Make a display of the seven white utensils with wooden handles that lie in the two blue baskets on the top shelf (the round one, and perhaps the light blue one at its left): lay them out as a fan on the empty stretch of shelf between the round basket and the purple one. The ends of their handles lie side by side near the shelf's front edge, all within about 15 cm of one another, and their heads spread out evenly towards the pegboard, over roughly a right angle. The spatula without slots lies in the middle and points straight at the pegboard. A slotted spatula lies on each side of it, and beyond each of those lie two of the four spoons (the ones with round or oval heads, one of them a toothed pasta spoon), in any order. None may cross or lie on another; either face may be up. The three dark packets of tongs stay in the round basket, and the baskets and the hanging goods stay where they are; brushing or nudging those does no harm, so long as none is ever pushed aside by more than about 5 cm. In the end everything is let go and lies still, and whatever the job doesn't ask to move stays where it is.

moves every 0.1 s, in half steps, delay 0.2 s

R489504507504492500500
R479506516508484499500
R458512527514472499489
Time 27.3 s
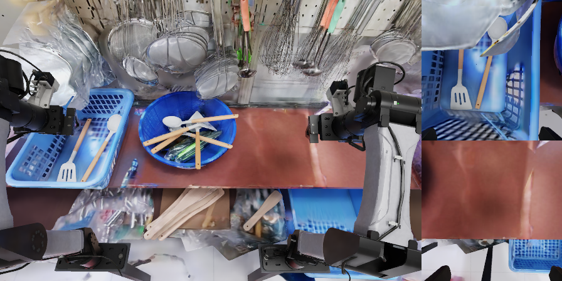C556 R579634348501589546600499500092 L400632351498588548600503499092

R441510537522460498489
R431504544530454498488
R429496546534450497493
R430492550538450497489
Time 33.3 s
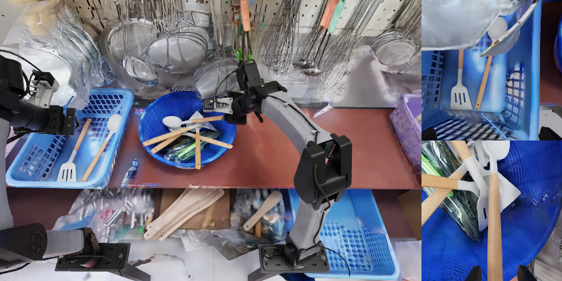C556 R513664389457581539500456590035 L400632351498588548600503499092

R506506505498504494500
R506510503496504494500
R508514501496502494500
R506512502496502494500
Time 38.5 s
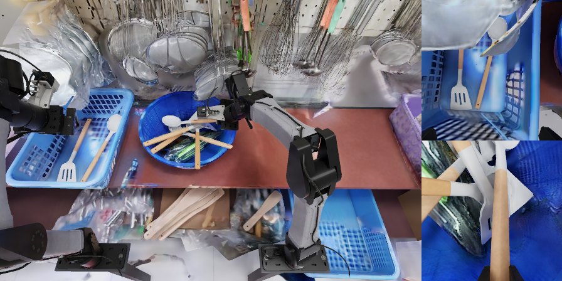C556 R509676391460583539499457590017 L400632351498588548600503499092

R498486498502498500490
R498470500506498502490
R507448487509498507490
R516426475509500513490
R529408460510500519490
R540392445510500523490
R552378430512502529490
R566370420513504533490
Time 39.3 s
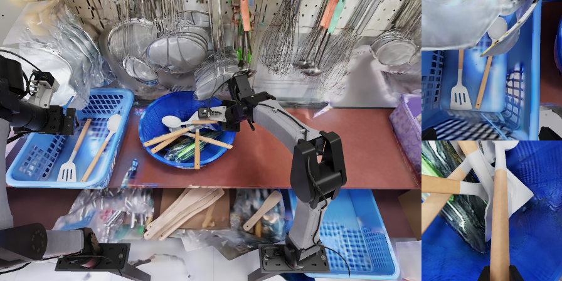C556 R510673388458582540500456590017 L400632351498588548600503499092

R577382405513504535490
R582396397511504535490
R572424400508502529490
R561444411506500526490
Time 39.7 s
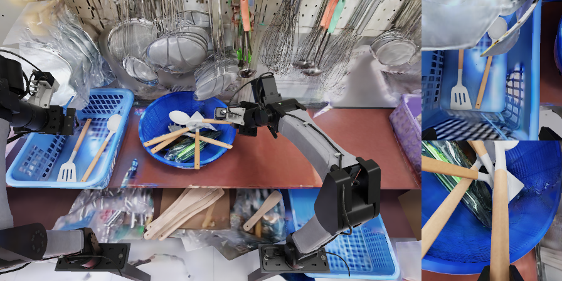C556 R522660376452575545509453588017 L400632351498588548600503499092

R531458439506496520490
R509466463505494514490
R495468484509492509490
R496466494511494507490
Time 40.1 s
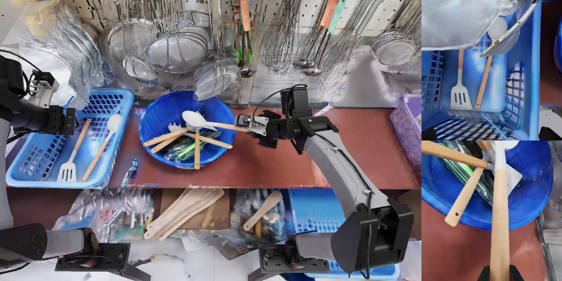C556 R532656365448570548518454587017 L400632351498588548600503499092

R496468494511496507490
R496468494511496507490
R498468494511496507490
R498466496511496507490
R498466496511496507490
R498466494511496507490
R498466496511496507490
R498466494511496507490
R498466494511496507490
R498466494511496507490
R498466494511496507490
R498466494511496507490
R496466494510496505490
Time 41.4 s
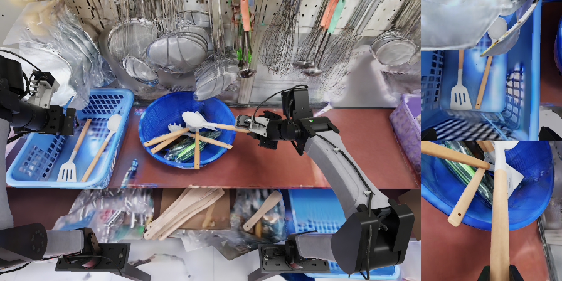C556 R532656365447570547518455587017 L400632351498588548600503499092

R498470496510496505490
R500480500508498503490
R500488502
R502488504
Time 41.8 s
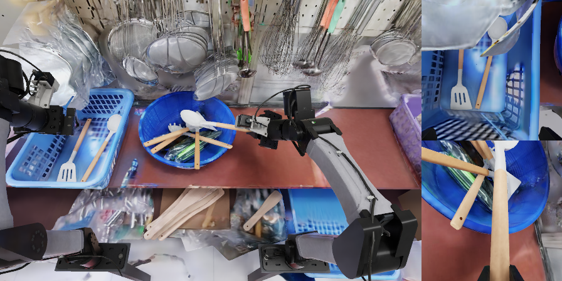C556 R531653364444568548517453586017 L400632351498588548600503499092

R502490504
R502490504
R502490504
R502490504
R502490504
R502490504
R500492502
R500496502
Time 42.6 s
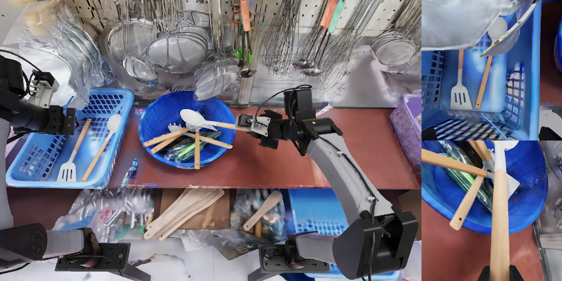C556 R531653364444567549517452586017 L400632351498588548600503499092

hold
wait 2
R513504491
R525510482500504502490
R551520466500510506490
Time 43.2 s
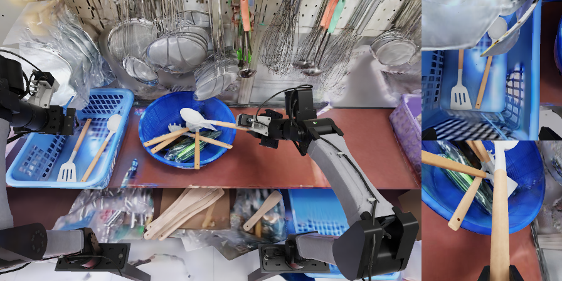C556 R532652364444566550517451585017 L400632351498588548600503499092

R569524456501514510490
R589526459503522514490
R595526464503526518490
R595534484504530520490
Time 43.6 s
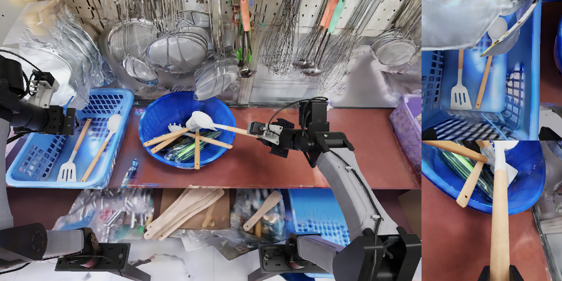C556 R542656359446565554526452584017 L400632351498588548600503499092

R590540499504530520490
R582552519502532520490
R579560532501534518490
R574572544497534516490
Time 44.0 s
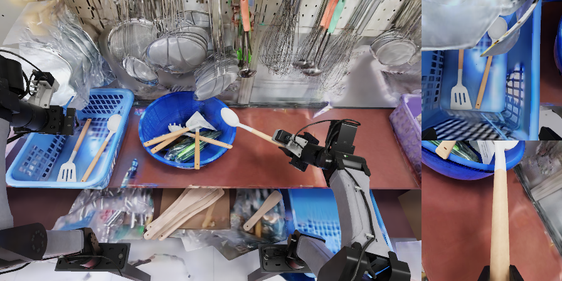C556 R558661355453560565545454576017 L400632351498588548600503499092

R574586550493538515490
R572596550491538513490
R574600548493540509490
R574596544492540505490
